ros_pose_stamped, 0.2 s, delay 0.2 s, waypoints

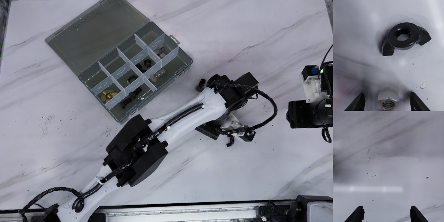R 252 -319 127, 25 0 -97, 2 -100 0, 59. L 271 -100 14, 1 0 -100, -85 52 0, 59. Camera 12 40 901, 33 -1 -94, -4 -100 0
right_pose: {position: {x: 0.2522, y: -0.3195, z: 0.1266}, orientation: {x: -0.992, y: -0.009, z: -0.124, w: 0.000}}
right_gripper: {position: 0.0590}
left_pose: {position: {x: 0.2708, y: -0.1005, z: 0.0141}, orientation: {x: -0.490, y: 0.872, z: -0.001, w: 0.004}}
left_gripper: {position: 0.0590}

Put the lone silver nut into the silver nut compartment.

right_pose: {position: {x: 0.2526, y: -0.3196, z: 0.1266}, orientation: {x: -0.992, y: -0.005, z: -0.127, w: -0.001}}
right_gripper: {position: 0.0597}
left_pose: {position: {x: 0.2717, y: -0.1009, z: 0.0149}, orientation: {x: -0.491, y: 0.871, z: -0.001, w: 0.001}}
left_gripper: {position: 0.0181}
